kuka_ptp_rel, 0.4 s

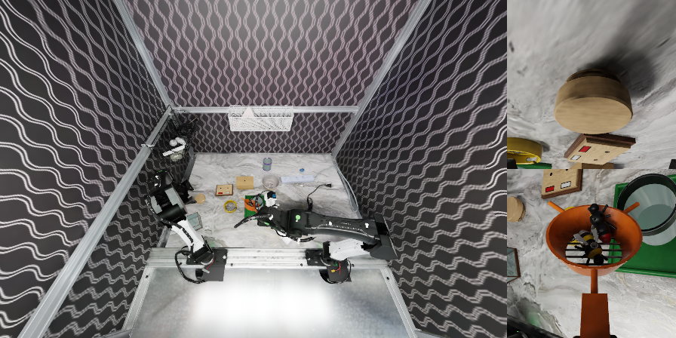R joints 77 79 65 -38 22 71, 148 37 198, 50 48 -72, 11 -86 -49, 16. L joints 35 109 82 -68 25 -79, 313 434 85, 17 -38 -91, 91 42 0, 92. Camera -126 58 887, 63 1 -78, 1 -100 -1

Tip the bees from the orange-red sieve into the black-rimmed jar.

R: PTP_REL {A1 -5.79, A2 -1.35, A3 -0.39, A4 0.56, A5 -8.71, A6 0.06}
R: GRIP(9.1)
L: GRIP(92.9)
